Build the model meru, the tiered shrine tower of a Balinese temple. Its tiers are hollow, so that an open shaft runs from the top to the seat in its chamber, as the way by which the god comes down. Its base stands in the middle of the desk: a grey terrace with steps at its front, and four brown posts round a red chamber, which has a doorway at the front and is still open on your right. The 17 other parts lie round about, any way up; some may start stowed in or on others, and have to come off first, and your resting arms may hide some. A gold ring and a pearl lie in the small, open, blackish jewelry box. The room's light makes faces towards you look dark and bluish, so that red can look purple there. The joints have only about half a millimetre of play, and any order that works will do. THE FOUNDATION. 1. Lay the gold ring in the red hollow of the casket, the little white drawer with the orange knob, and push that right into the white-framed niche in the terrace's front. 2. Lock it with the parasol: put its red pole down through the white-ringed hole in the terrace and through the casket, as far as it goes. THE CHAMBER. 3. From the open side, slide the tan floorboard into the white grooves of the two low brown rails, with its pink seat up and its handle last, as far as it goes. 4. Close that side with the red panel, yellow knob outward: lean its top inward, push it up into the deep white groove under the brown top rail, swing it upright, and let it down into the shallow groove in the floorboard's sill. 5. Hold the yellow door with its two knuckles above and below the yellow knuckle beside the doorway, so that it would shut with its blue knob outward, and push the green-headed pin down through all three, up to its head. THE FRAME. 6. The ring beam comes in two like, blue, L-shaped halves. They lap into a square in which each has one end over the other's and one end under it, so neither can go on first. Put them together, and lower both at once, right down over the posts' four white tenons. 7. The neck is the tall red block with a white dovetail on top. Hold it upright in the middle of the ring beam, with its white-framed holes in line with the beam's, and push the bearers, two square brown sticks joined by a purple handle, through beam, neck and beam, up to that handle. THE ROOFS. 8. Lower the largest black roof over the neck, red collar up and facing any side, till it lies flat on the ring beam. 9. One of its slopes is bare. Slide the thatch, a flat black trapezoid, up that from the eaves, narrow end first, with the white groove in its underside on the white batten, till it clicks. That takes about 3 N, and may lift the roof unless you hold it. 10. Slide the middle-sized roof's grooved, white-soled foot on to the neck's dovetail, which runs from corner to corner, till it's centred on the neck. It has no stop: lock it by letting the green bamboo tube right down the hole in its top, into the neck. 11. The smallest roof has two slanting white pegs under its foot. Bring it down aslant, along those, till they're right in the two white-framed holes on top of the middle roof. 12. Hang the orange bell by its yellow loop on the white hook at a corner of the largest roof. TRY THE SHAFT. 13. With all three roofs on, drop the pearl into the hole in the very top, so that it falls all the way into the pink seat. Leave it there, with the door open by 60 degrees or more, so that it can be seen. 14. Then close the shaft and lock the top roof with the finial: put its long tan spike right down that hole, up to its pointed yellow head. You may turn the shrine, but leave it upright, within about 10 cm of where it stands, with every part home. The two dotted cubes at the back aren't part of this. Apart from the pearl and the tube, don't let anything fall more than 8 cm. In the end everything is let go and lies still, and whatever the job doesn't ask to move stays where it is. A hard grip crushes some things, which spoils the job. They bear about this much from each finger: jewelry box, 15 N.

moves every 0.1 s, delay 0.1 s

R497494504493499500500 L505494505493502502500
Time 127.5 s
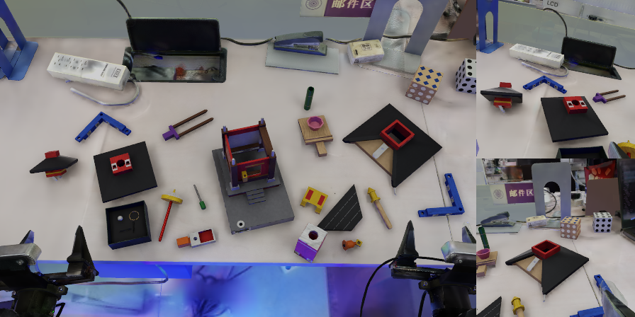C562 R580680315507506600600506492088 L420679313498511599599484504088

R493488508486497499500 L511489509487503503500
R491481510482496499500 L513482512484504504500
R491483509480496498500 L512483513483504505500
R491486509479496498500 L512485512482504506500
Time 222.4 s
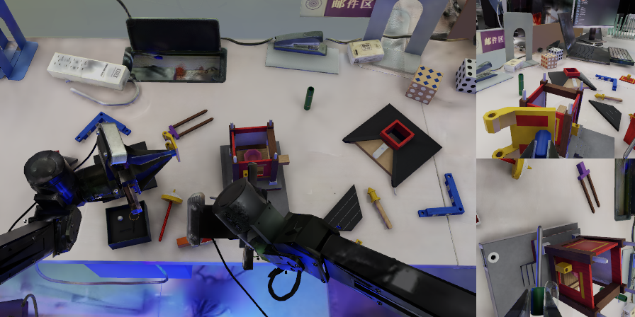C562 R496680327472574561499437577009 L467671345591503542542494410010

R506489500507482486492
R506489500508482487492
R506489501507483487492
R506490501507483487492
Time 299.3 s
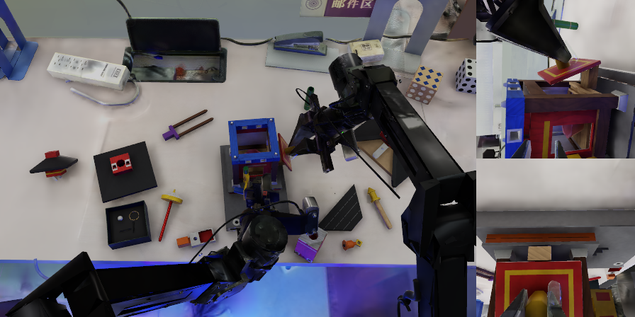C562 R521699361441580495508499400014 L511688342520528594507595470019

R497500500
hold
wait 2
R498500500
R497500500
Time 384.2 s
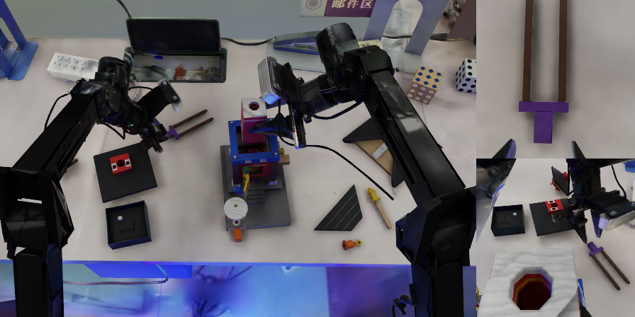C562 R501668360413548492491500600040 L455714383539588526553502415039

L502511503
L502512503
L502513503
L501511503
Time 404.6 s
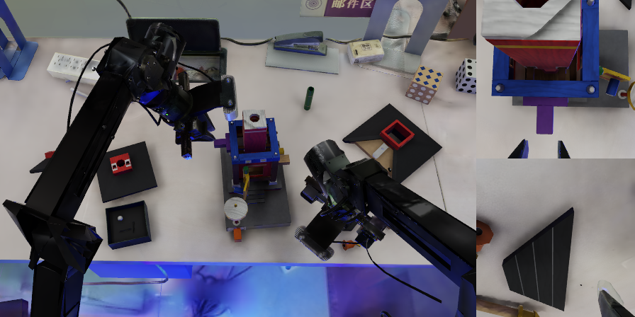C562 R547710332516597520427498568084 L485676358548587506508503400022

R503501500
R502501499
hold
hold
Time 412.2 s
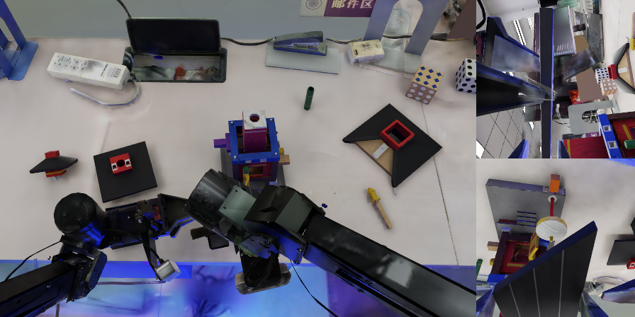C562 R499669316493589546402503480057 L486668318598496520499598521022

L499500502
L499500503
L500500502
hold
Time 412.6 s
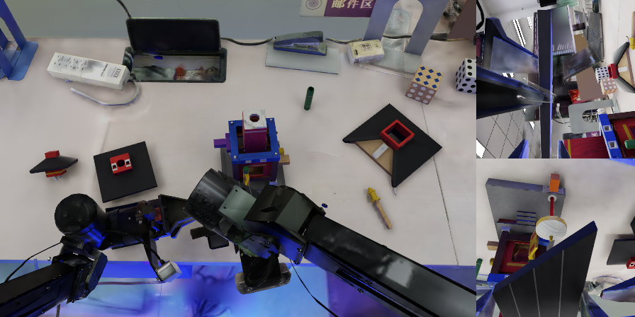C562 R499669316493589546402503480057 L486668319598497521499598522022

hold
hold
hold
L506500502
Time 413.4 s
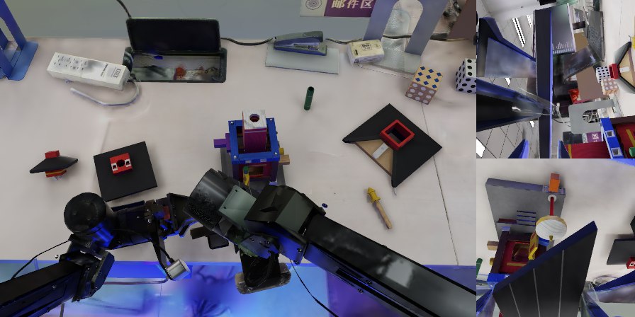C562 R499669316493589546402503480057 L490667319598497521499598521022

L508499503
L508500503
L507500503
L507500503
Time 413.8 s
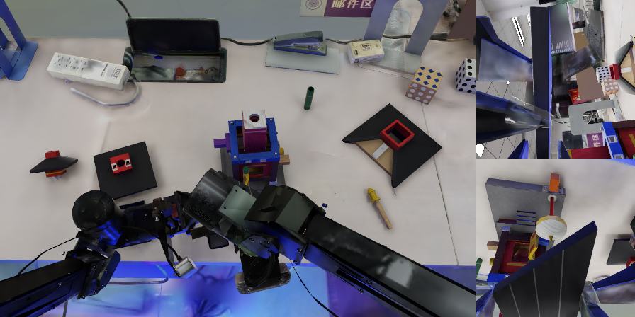C562 R499669316493589546402503480057 L493667320598497522499598521022

L506499503
L503499502
hold
L500500501501500500478
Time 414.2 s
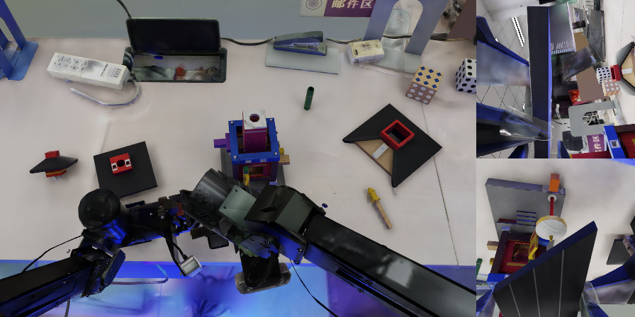C562 R499669316493589546402503480057 L495667320598497522499598521022

L500500501501500500478
L501500501500500500491
L501499500501500500493
L500499501501500500493
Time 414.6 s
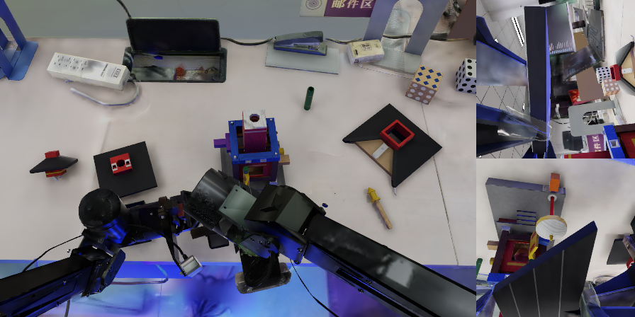C562 R499669316493588546402503480057 L495667321598497522498598522007

L500500501500500500493
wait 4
R500501499500499500514
R500501499500499500512
R500500499500500500508
hold
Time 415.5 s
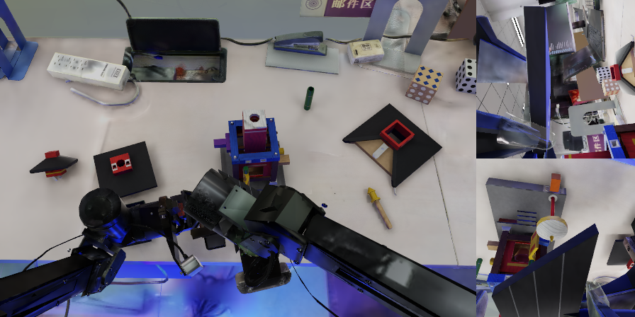C562 R499669316493589546402503479067 L495667321598497522498598522007

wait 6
R501490495
R502480490
R503471488499501500500
R504467490499502500500
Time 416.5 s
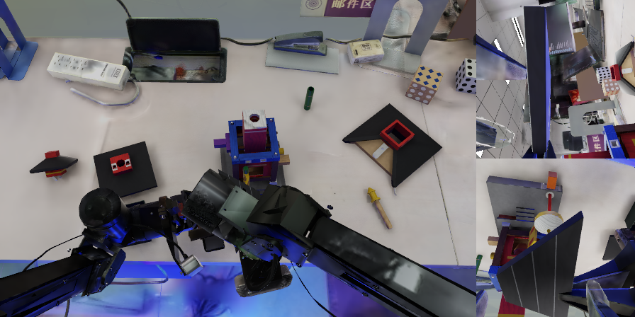C562 R499661313491588546402501479067 L495667321598497522498598522007

R504474492498502499500
R504487503495508502500
R504494514493513506500
R502499522492516510500
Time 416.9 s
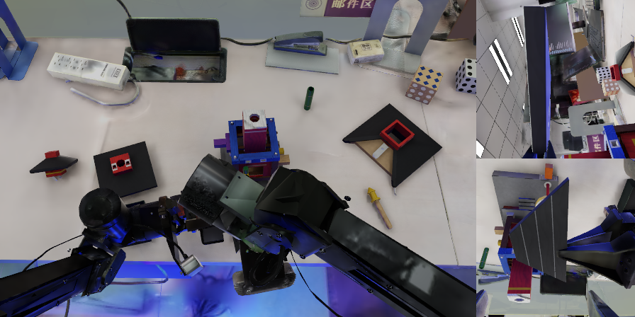C562 R500652314491589544401496488067 L495667321598497522498598522007

R501501522491516511500
R501506522491516512500
R502509523491516512500
R501510525492516512500
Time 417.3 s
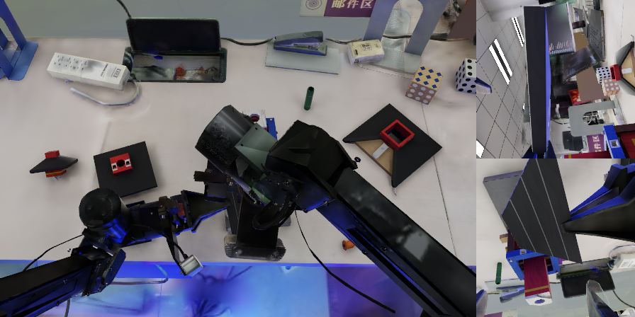C562 R502652323487592538402481511067 L495667321598497522498598522007

R501510526493516513500
R502511525493516513500
R503511526493516514500
R505512526493515514500
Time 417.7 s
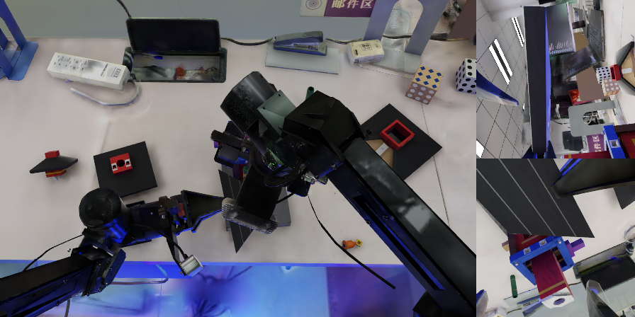C562 R504656333480592534411469533067 L495667321598497522498598522007

R506512527493515514500
R507511527494515514500
R508511527494516514500
R510511526494516515500
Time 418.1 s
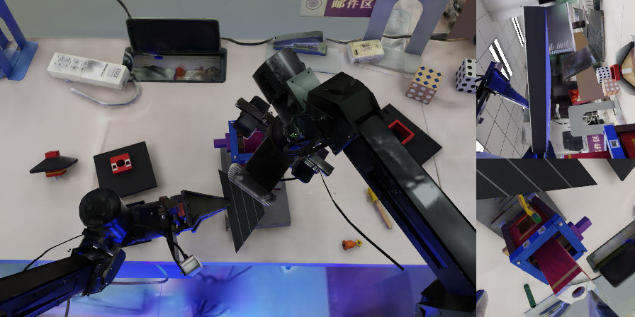C562 R509660343473591532426459553067 L495667321598497522498598522007

R511511526494515515500
R513510526494515515505 L502485499501497499493
R514508525495515516505 L504470498503495498493
R516509524495515516500 L506464495505490496493
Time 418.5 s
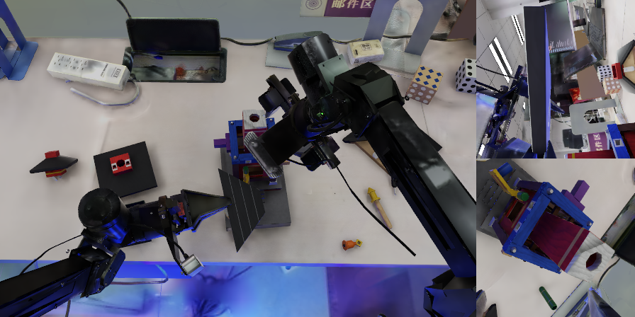C562 R516665353465588532446453570072 L496662320597495524499597524007

R517507524496515516500 L507469492505485494493
R519506523496514517500 L504474491504482492493
R521506522496514517500 L499475491504481491493
R523506521496514517500 L493476491504481490493
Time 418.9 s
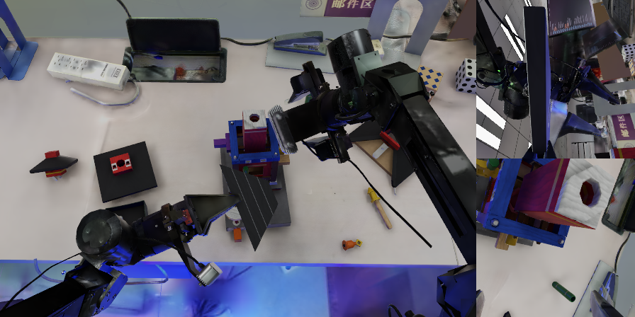C562 R525669361457583535471451582072 L498651315590485541503595530007

R524505520497514517500 L489475490504481489493
R525505518497514517500 L484477490503482488493
R527505517497514517500 L480478489502482487493
R528505516497513518500 L476481489500483486493
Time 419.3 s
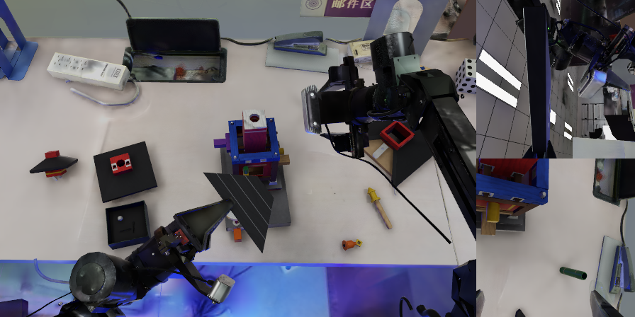C562 R537673368450577540497452588072 L494642310576471558510594534007

R530505514498513518500 L474483489499483486493
R517501509499508512500 L482490495499489491493
R517501507500507512505 L482493497498490492493
R522503507499508515505 L480495493498490491493
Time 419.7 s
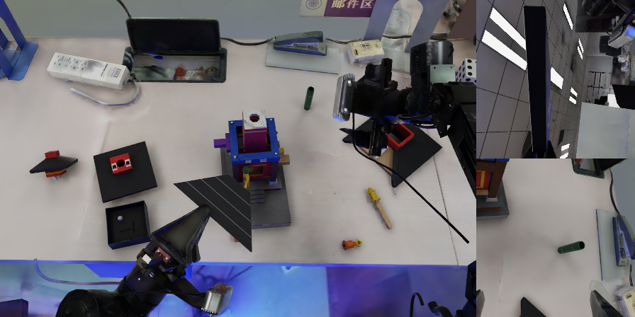C562 R546676371445570545517456588074 L487638307561463570517593534008

R521503507499507512500 L483495495499492493493
R522502505500508512500 L491497499500496497493
R524506503500508515500 L497499500
R523504503500507512500
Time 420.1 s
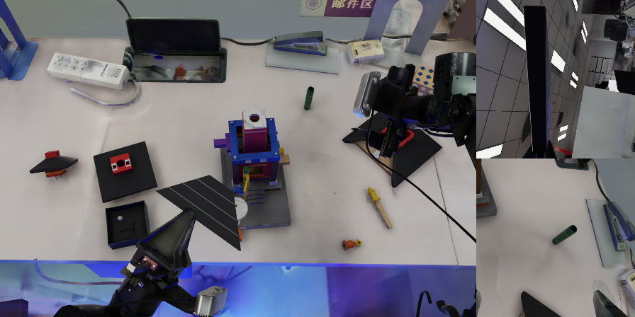C562 R557679373441563551535463586076 L483637305554460574521592534008

R523502503500507512500
R524503500500507515500
R524504500500507513500
R524504498501507513500
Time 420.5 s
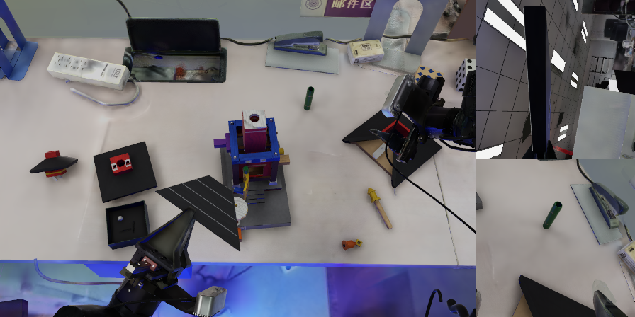C562 R569682373440556557550470581076 L483637305554461574520592534008

R525505496501506514500
R525504496501506513500
R524506494502506513500
R525510491501506514500
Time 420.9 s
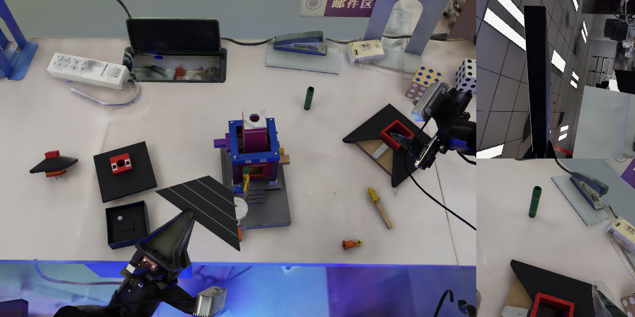C562 R578686371439547563562478576076 L483637305554461574520592534008

R525509491501506513500
R523513491502505512500
R521518488502504513500
R524522486501505513500
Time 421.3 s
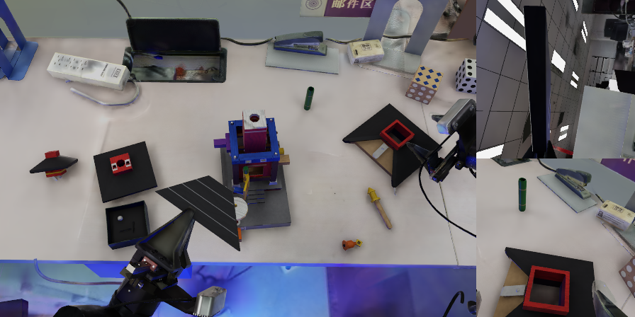C562 R588692367439539569571488569076 L483637305554461574520592534008

R515511492502502509500
R507513496502502508500
R502518496503502509500
R504523495501503509500
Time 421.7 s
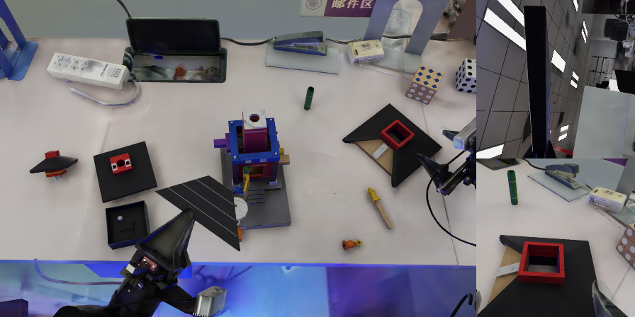C562 R593700364440532573577497564076 L483637305554460574520592534008

R505515497502502507500
R498506502503500504500
R493503505502499503500
R491501506502498502500
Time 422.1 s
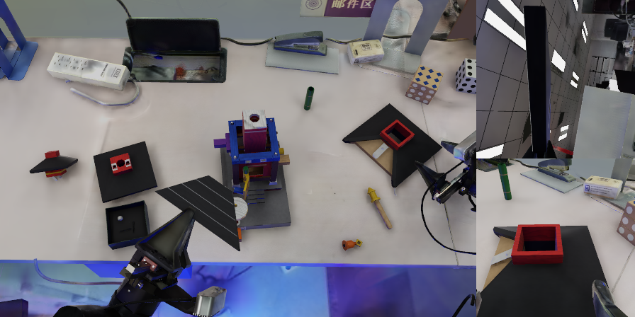C562 R594704365441528575579500562076 L483637305554460574520592534008

R492502505
R495502505
R495502506
R495502506
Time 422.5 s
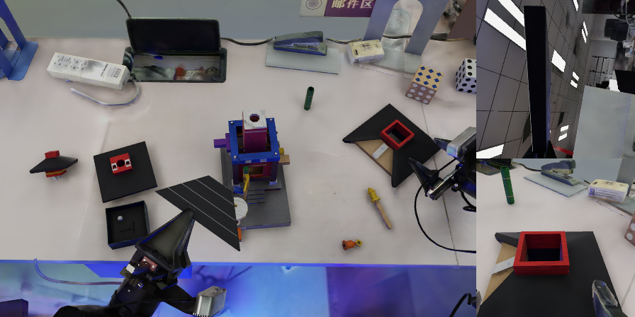C562 R591705367440527575578501563076 L483637305554460574520592534008

R496501505
R498501502
hold
hold
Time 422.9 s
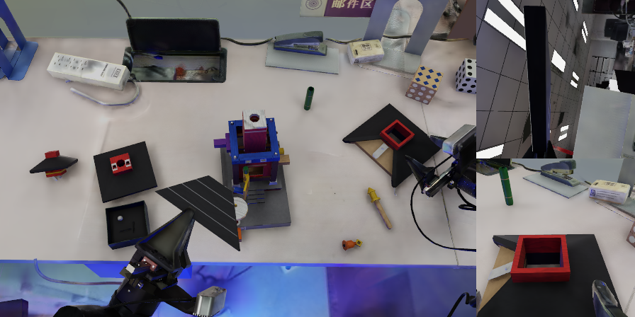C562 R590705368440527575578501562076 L483637305554460574520592534008

hold
R492504508
R486506515
R488504513
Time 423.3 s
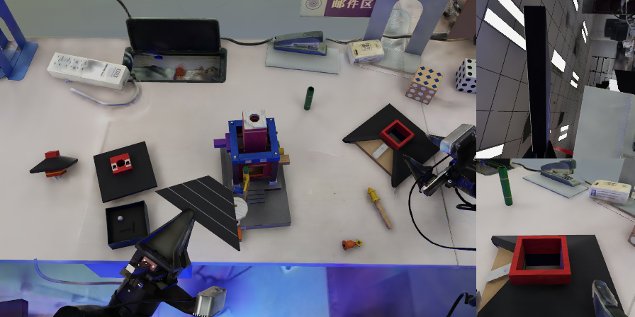C562 R587707370439527574578501563076 L483637305554460574520592534008

R492502512
R494503512
R492503511
R493502509
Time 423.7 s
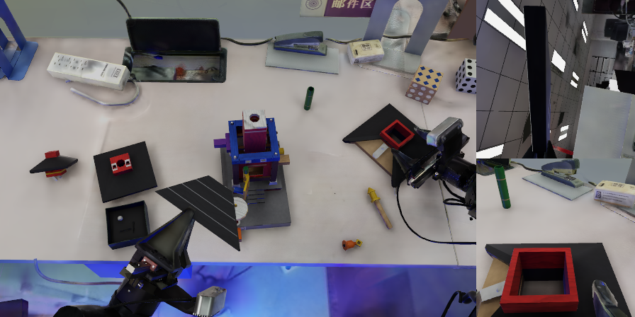C562 R584708375439527575578501563076 L483637305554460574520592534008

R495501508
R496502507
R496501506
R496501506
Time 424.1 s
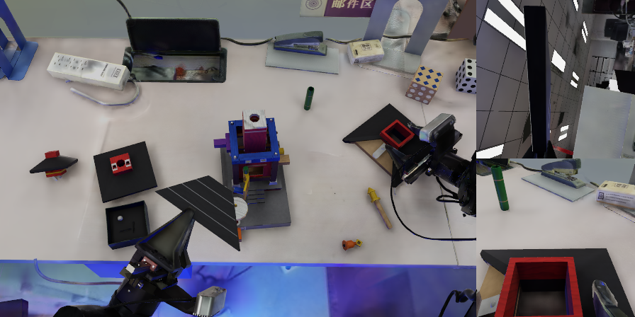C562 R582709377439527575578501563076 L483637305554460574520592534008

R496501507
R497501505
R498500503
hold
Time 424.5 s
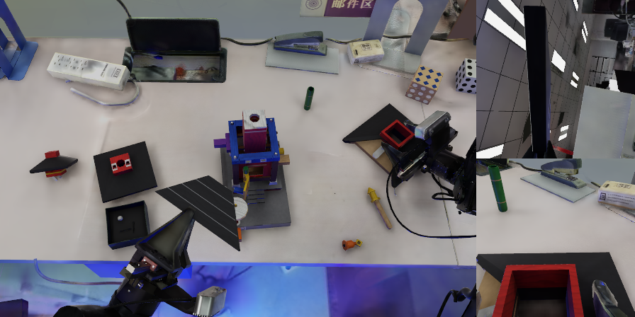C562 R581709379439527575578501563076 L483637305554460574520592534008

R500499501501500500463
R501500500501500500463
R500500500501500500477
R500500500501500500490
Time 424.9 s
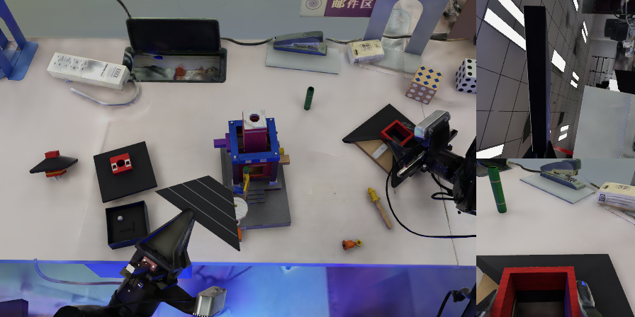C562 R581709379439527575578501563051 L483637305554460574520592534008

R500500500500500500490
R500500500500500500490
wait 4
R500489500
R500478500
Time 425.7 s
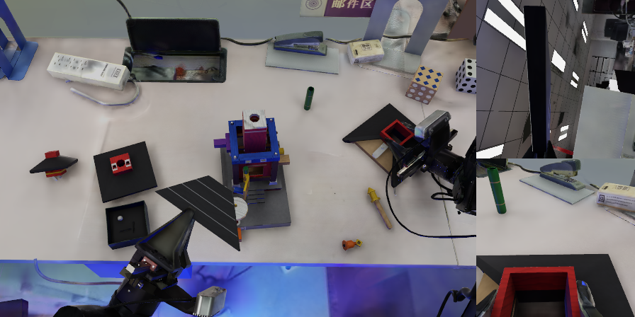C562 R581709379440527575578501563051 L483637305554460574520592534008

R491459503500499500490
R483446506
R472443507501497500490
R467447505499497500490
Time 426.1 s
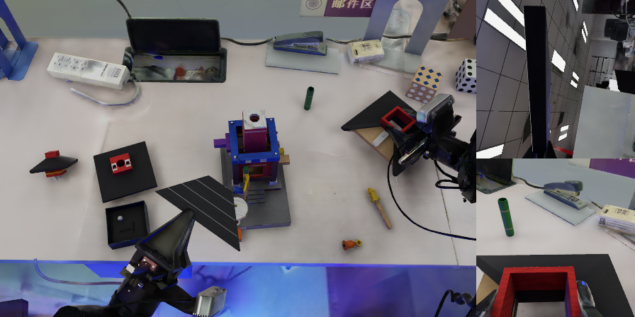C562 R575692381438527574577500564051 L483637305554460574520592534008

R462452502498497500490
R459454500499497500490
R457456497499497501490
R457456495499497501490
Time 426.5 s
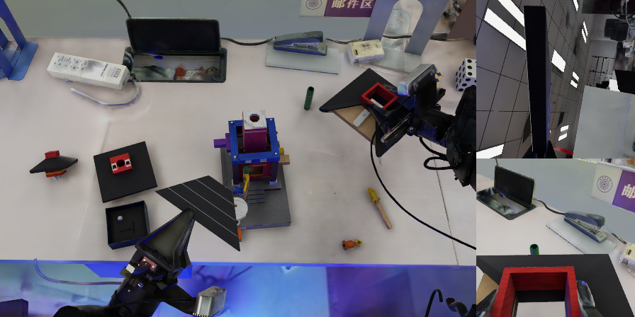C562 R559676381435529570573502568051 L483637305554460574520592534008

R457455491500497501490
R457456488500497501490
R458457485500497501490
R459457482500498501490
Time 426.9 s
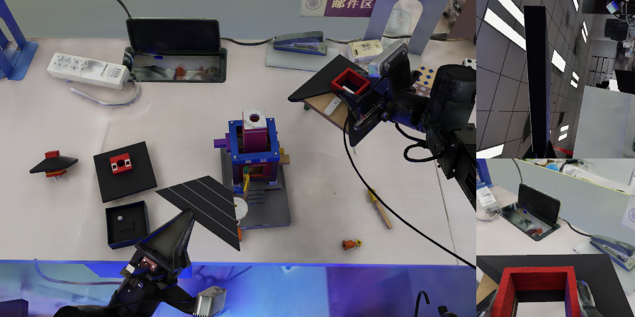C562 R542661377431529566570503572051 L483637305554460574520592534008

R460457479500498501490
R461457476500498502490
R464458472500498502490
R465459470500498502490
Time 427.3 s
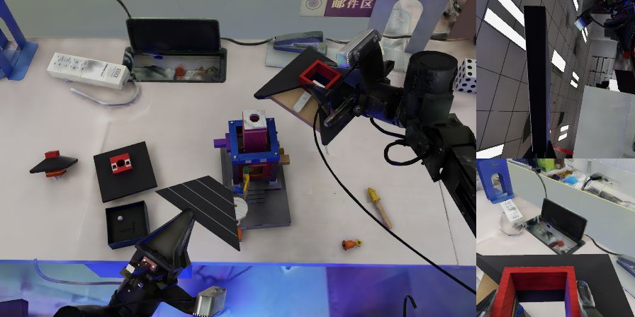C562 R526647368428529563566505575051 L483637305554460574520592534008

R467460466501497502490
R469461463501497503490
R476467466500498503490
R482471470
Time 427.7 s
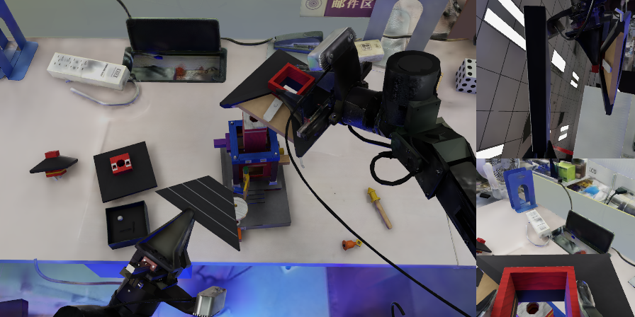C562 R513634354424528558562507578051 L483637305554460574520592534008

R485475472500499502490
R491481482
R492484480501499502490
R492486478501500502490
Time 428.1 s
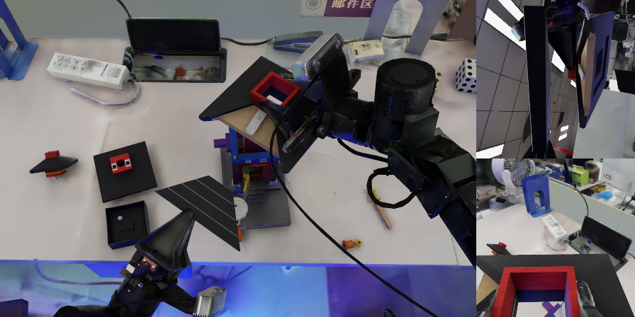C562 R509629346423528557561508579051 L483637305554460574520592534008

R491485475502499503490
R493487480501499503490
R496490487
R497493489
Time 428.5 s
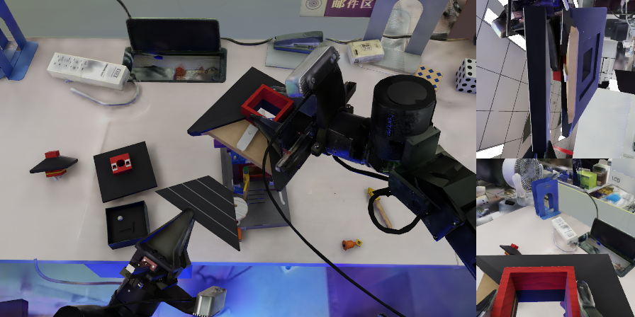C562 R505626337421526555559509580051 L483637305554460574520592534008

R498495490
R498495490501500502490
R499494492
R499493493
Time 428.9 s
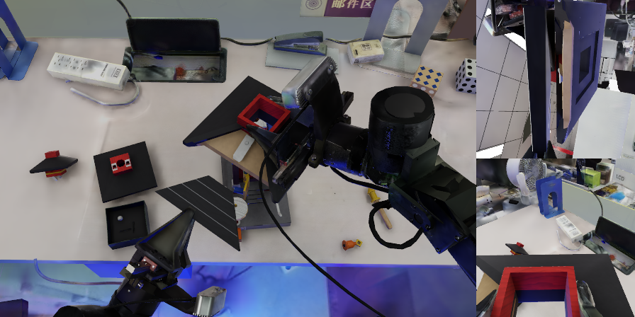C562 R504627334420527554558510581051 L483637305554460574520592534008

R499493493502500502490
R498493493502500502490
R499493495502500502490
R500492498503500502490
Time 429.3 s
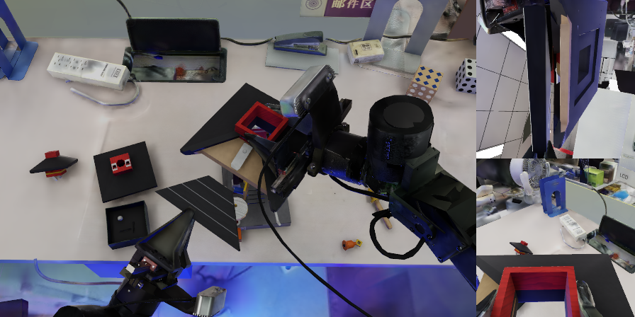C562 R503627331420527553558511581051 L483637305554460574520592534008

R500492500503501502490
R500492500503501502490
R500491500502501502490
R501491500502500502490
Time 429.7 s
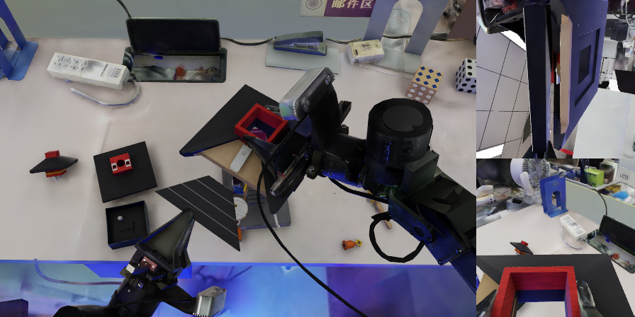C562 R503627331420526554558511581051 L483637305554460574520592534008

R500492500
R500494499
R500496499
hold
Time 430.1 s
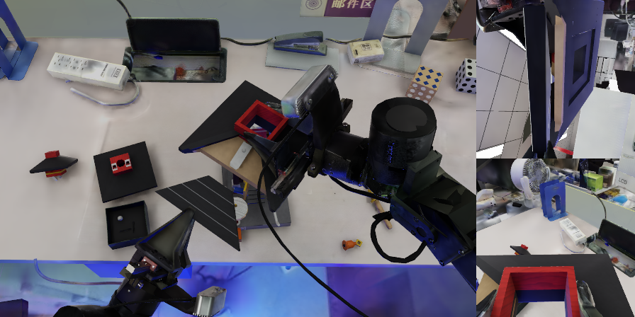C562 R503625331420524554558510581051 L483637305554460574520592534008

hold
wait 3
L502498502
L503497505
L505495506500500499493
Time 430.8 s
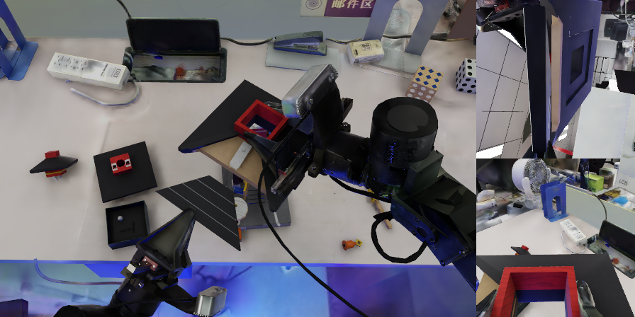C562 R503625331420524554558510581051 L483637306554461574520592534008

L506494505
L505493505
L505493505
L504495503
